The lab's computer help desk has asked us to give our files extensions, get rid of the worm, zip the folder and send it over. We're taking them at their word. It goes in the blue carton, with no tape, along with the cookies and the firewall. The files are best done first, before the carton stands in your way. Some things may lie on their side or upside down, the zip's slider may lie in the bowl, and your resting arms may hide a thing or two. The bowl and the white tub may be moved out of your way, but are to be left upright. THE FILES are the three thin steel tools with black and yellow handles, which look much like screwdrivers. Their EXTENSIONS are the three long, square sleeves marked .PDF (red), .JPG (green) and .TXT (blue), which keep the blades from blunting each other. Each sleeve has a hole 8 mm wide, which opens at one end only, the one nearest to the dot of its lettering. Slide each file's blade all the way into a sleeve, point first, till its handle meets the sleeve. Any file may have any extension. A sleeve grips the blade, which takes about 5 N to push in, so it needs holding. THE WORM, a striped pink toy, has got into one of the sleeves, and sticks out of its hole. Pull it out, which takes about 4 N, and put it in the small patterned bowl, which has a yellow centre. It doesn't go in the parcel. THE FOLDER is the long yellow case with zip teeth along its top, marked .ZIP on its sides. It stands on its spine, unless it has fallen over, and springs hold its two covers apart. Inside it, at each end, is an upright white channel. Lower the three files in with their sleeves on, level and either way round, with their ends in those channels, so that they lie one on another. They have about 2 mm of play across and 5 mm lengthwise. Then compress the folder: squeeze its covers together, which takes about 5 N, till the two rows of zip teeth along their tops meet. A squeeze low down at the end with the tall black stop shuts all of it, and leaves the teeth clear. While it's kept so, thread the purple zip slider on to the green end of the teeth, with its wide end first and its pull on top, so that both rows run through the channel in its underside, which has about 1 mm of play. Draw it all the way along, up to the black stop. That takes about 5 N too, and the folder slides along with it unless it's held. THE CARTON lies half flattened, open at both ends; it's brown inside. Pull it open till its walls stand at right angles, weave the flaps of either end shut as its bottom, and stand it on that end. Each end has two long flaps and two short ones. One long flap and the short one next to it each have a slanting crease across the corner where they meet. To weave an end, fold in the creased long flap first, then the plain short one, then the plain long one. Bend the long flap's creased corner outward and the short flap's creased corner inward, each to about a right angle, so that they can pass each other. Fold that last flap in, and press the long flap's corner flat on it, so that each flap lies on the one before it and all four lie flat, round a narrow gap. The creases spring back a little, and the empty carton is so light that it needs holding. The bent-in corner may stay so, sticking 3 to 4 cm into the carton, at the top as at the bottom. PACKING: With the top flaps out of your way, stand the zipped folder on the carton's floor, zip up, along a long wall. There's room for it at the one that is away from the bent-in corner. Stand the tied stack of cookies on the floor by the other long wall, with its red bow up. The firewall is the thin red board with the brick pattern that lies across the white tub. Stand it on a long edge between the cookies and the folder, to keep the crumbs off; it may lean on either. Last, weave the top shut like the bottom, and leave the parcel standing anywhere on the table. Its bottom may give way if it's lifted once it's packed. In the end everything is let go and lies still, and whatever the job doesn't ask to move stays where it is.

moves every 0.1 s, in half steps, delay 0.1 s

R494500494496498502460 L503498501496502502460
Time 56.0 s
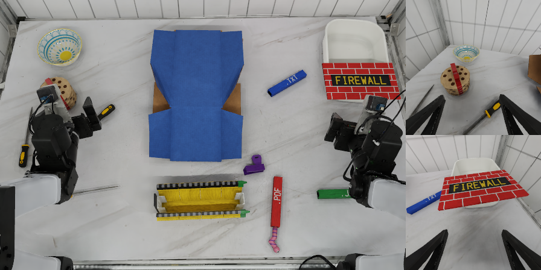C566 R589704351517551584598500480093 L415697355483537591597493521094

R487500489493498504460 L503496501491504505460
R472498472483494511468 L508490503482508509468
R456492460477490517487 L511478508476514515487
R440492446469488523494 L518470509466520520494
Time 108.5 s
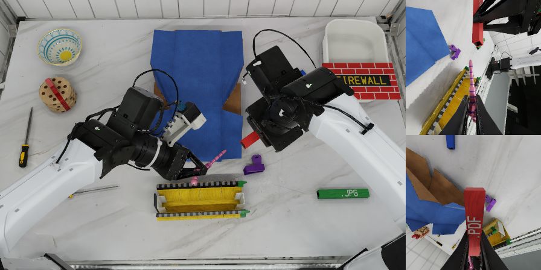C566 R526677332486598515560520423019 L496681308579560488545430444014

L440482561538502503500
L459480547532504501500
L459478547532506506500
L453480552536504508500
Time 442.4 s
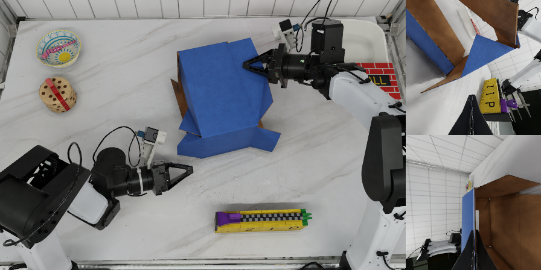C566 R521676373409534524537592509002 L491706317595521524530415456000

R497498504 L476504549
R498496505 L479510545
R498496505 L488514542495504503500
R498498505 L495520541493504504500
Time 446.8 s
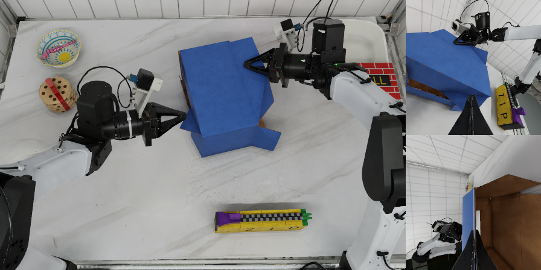C566 R522676374409534525537592509002 L487682341595522524532449420000

R494498501 L502508508
R494498501 L503510505
R494498501 L503510505
R494498501 L501510506
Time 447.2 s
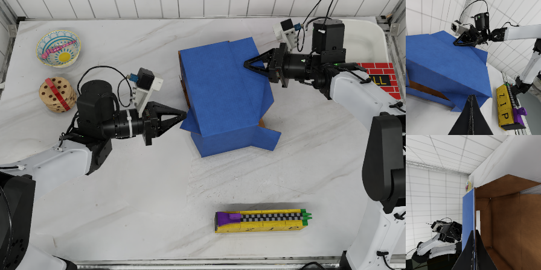C566 R522676374409534525537592509002 L487682342595522524532451419000

R493498499 L501510506
R494498501 L503510505
R494498501 L503510505
R494498501 L501510506
R494498501 L501510506
R494498501 L503510505
R494498501 L503510505
R494498501 L503510505
R494498501 L502510504
R494498501 L501512502
R494498501 L504520498
R494498501 L503528494
R494498501 L506544486
R494498501 L505556479
R494498501 L506562477
R494498501 L505558479
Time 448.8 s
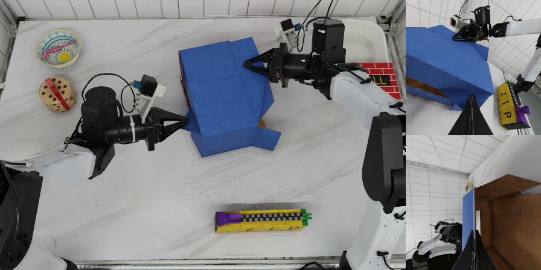C566 R521676374409534525537592509002 L488687340595522524532451419000

R494498501 L514550484
R494498501 L520546487
R494498501 L532538492
R496498500 L538530498
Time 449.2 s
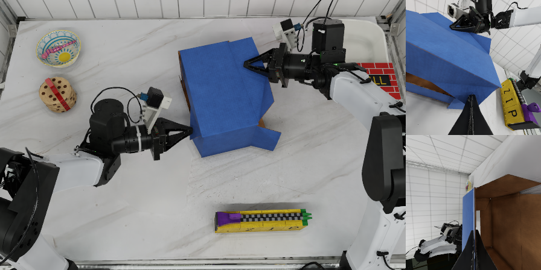C566 R521676374409534525537592509002 L491693338595522523532452418000

R494498501 L534526500496496500500
R494498501 L530522502494496501500
R493498499 L522518499494498501500
R490498498 L521516498494498501500
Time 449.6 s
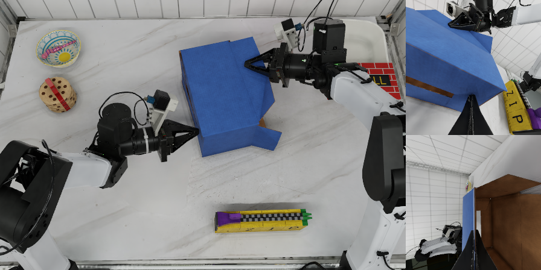C566 R522676374410534525537592509002 L494695338595521525532453418000

R490498498 L520516496494500501500
R487498498 L520516494494500501500
R487498498 L518514495495502503500
R486498496 L517516493493502504500
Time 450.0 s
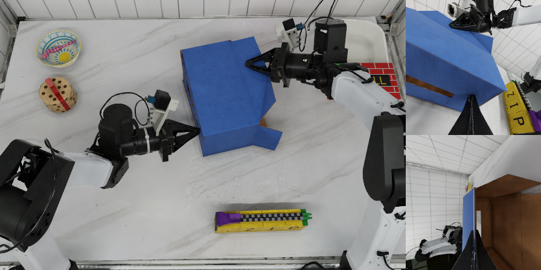C566 R523676374410534526537592508002 L494695338594521526533453418000

R486498496 L509514491493502504500
R485498497 L501514488493502504500
R485498497 L488514486493502504500
R486498496 L473514483493500504500
R486498496 L469514480493500504500
R486498496 L469508480
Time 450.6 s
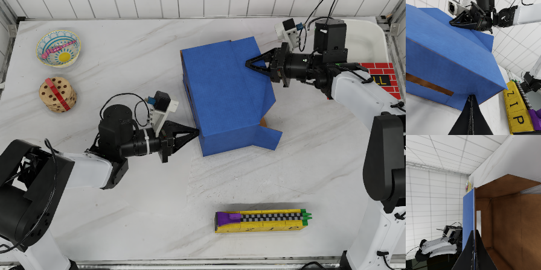C566 R523676374410534526537592508002 L493697337594522525533452419000

R486498496 L467500484
R486498496 L462498484
R486498496 L449500477
R487498498 L444500475
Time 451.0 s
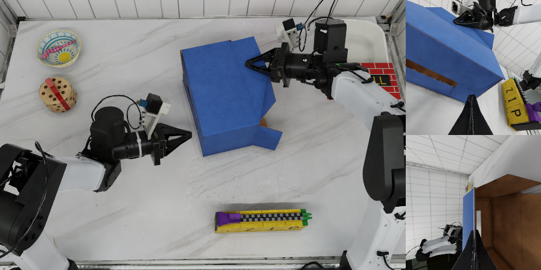C566 R523676374410534526537592508002 L489697336594523526534451420000

R486498496 L445500473
R486498496 L465500476498506501500
R487498498 L471502475498506501500
R486498496 L475504475497506499500
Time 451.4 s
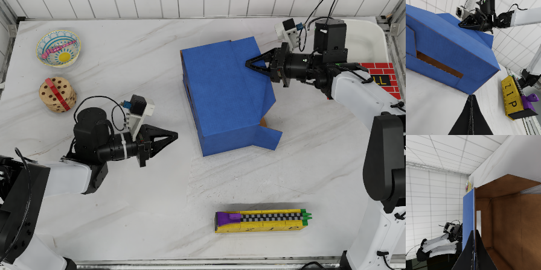C566 R523676374410534526537592508002 L481696335594523527535452420000

R486498496 L472506476496506500500
R486498496 L473504478
R487498498 L475502479
R487498498 L480502479
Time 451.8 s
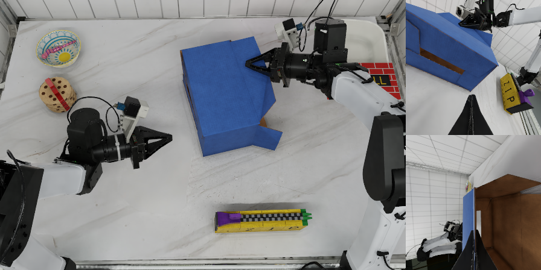C566 R523676374410534526537592508002 L478696334594523526534452419000

R487498498 L480504479
R486498496 L480506479
R486498496 L483504480
R486498496 L488504481
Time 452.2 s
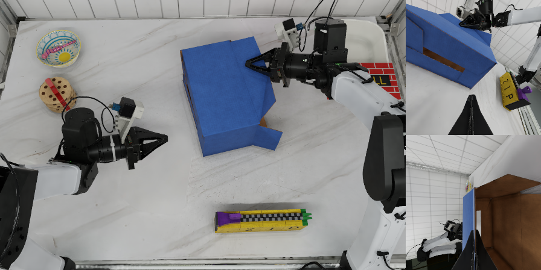C566 R523676374410534526537592508002 L476696334594523526534452419000

R486498496 L492504481
R487498498 L493504483
R486498496 L493504483
R486498496 L494504485
